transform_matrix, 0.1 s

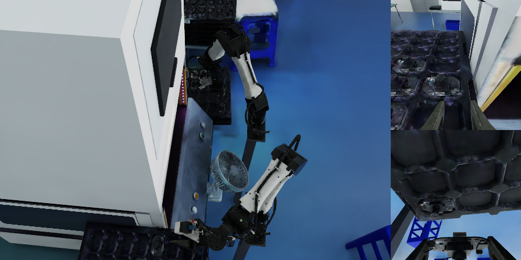R 174 -475 -108, -23 4 -97, -8 -100 -3, 69. L 287 394 232, 95 -1 -31, 0 -100 4, 33. Camera 186 736 1431, 5 -53 -85, -100 -10 0
right matrix: 0.969 -0.083 -0.233 0.174 -0.075 -0.996 0.045 -0.475 -0.236 -0.026 -0.971 -0.108; gripper: 0.069
left matrix: 0.311 -0.001 0.950 0.287 0.035 -0.999 -0.012 0.394 0.950 0.038 -0.311 0.232; gripper: 0.033

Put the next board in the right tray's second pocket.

right matrix: 0.969 0.055 -0.241 0.170 0.055 -0.998 -0.007 -0.505 -0.241 -0.006 -0.970 -0.139; gripper: 0.062
left matrix: 0.261 0.093 0.961 0.314 0.031 -0.996 0.088 0.421 0.965 0.007 -0.263 0.248
